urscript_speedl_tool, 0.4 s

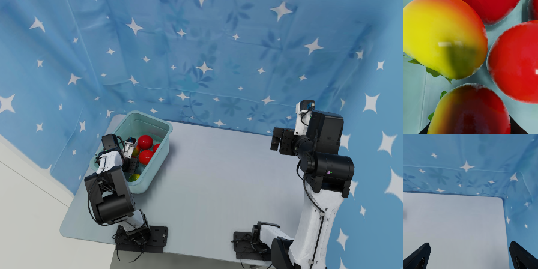R 286 553 385, 8 64 76, 99 -1 -10, 94. L -295 935 470, 5 93 36, 97 3 -23, 55. Camera 971, 2 82 57, 100 -3 0

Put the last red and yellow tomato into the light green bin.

speedl(in_tool([0.000, 0.000, 0.000, 0.00, 0.00, 0.00]), a=5) # right
rq_move(0) # right
speedl(in_tool([0.000, 0.000, -0.004, 0.01, 0.00, 0.01]), a=5) # left
rq_move(54) # left
